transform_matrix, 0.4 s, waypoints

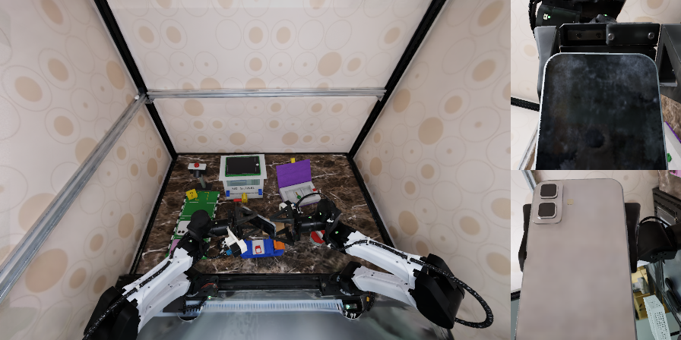R 140 -8 253, -10 99 -5, -28 -8 -96, 94. L 162 60 253, 16 -99 2, -27 -6 -96, 71. Camera -130 60 887, 64 -1 -76, -1 -100 0
right matrix: 0.956 -0.276 -0.098 0.140 0.079 -0.078 0.994 -0.008 -0.282 -0.958 -0.053 0.253; gripper: 0.094
left matrix: -0.951 -0.265 0.158 0.162 -0.146 -0.065 -0.987 0.060 0.272 -0.962 0.023 0.253; gripper: 0.071

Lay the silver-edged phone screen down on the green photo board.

right matrix: 0.957 -0.267 -0.111 0.139 0.097 -0.062 0.993 -0.004 -0.272 -0.962 -0.034 0.264; gripper: 0.067
left gripper: 0.060
